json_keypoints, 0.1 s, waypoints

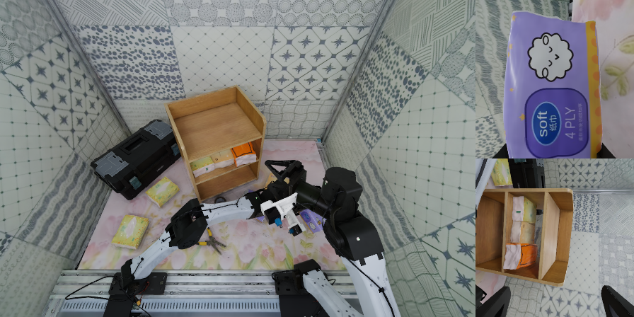R 208 -159 412, 66 72 -22, 15 16 98, 90. L 247 -342 123, 3 -92 -38, -1 38 -92, 54. Camera -107 -65 881, 63 0 -78, 0 -100 0
{"right": {"points": [128.4, -244.9, 438.8, 199.6, -168.0, 358.7, 216.0, -150.0, 465.7]}, "left": {"points": [243.0, -231.1, 169.0, 246.6, -327.8, 88.9, 247.4, -356.1, 157.5]}}

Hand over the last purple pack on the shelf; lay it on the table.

{"right": {"points": [130.4, -245.1, 435.5, 201.2, -170.2, 352.8, 220.1, -151.2, 460.2]}, "left": {"points": [233.5, -251.4, 114.3, 237.5, -354.9, 51.5, 238.1, -367.9, 81.6]}}
